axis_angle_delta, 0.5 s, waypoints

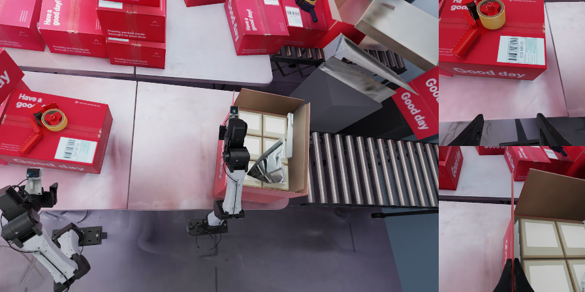R 404 -353 439, 77 -25 -59, -15 -97 21, 4. L 189 351 330, 67 -5 -74, -8 -100 -1, 62. Camera -9 -23 1415, 29 -25 -92, -8 -97 24

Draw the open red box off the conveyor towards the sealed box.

right position: 1.2 4.7 0.1; rotation: 0.29 -0.19 0.94 7.7; gripper: 0.0
left position: 0.0 0.0 0.0; rotation: -0.45 0.81 0.38 0.1
